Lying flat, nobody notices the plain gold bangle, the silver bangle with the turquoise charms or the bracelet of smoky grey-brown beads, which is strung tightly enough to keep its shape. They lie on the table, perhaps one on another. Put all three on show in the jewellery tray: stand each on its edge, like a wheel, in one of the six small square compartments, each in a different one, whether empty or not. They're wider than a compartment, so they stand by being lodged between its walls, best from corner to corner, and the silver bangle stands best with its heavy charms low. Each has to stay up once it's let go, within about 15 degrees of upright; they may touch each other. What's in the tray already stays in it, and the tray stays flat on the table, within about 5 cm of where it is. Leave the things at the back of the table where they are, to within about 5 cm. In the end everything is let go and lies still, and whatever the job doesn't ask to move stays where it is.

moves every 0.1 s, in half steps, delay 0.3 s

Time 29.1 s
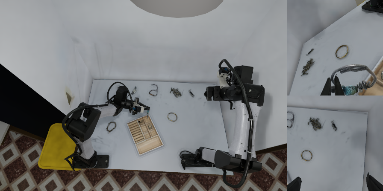C562 R587671348496588547600502505092 L508718347597524491479551417004

L493532485480500503497
L493534485482502505497
L493536485485502504497
L494530488489500505497
L495516494493500503497
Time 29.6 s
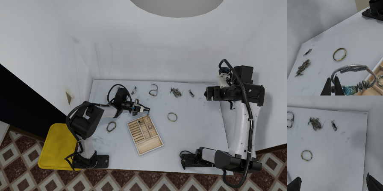C562 R587671348496588547600502505092 L508720345597520489481544412004

L498504499
hold
hold
hold
hold
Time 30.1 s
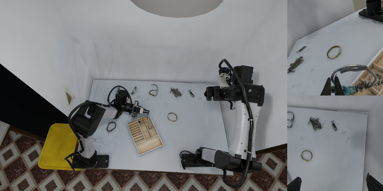C562 R587671348496588547600502505092 L507724344597521487480538410004

L498510503
L495520504502498501497
L495526504
L497524500
L499522502
L499514502
L499514502
L500514503
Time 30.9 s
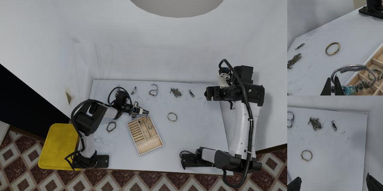C562 R587671348496588547600502505092 L506728344597522488480537409004

L499514502
L500512500
L500512503
L500510503
L500510503
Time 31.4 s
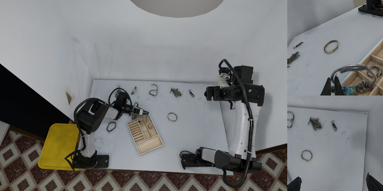C562 R587671348496588547600502505092 L506731344597521487480537409004

L500510503
L500510503
L499510504
L499510504
L500510503
L500510503
L499508504
L499508502
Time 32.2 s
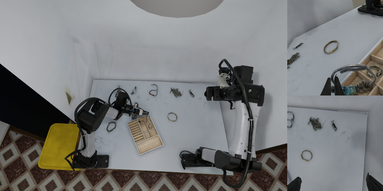C562 R587671348496588547600502505092 L506731344597520487480538410004

L499508502
L499508502
L499504502500498503514
L499500502500498503515
L489492502500498503510
L480474501
L469456502506502495500
L462440505510502493500
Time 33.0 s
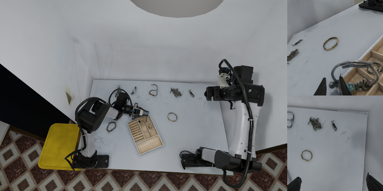C562 R587671348496588547600502505092 L506734344597523489480537409017

L466410503514506490500
L470386501516508487500
L486394502520510485500
L499412504523510482500
L507434505519510484500
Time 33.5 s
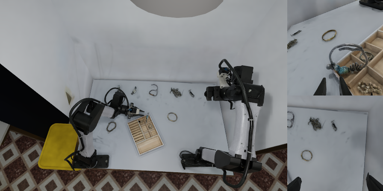C562 R587671348496588547600502505092 L498734345595528490482529406017

L506440502515508486500
L506442502512508486500
L506442502512508486500
L505450503511506488500
L504464505507504493500
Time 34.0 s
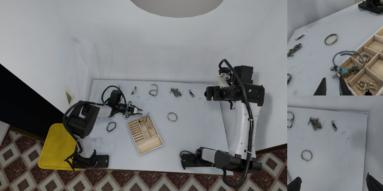C562 R587671348496588547600502505092 L497728345596527490481533408017

L500482503
L500494500
hold
hold
hold
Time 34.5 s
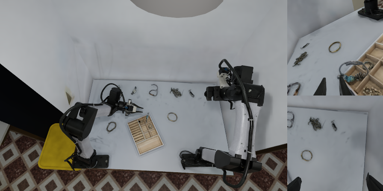C562 R587671348496588547600502505092 L497721345597522488480539410017

L493504500499490502511
L486506500498480503511
L479514495491464506506
L475526494480452511500
L475532497472442512500
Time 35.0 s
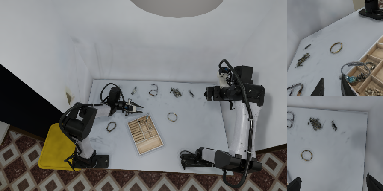C562 R587671348496588547600502505092 L497720346597521490482543412025

L474534502470438511500
L475532504472436512500
L474534506472436512500
L473530510476434510500
L469530512479434509500
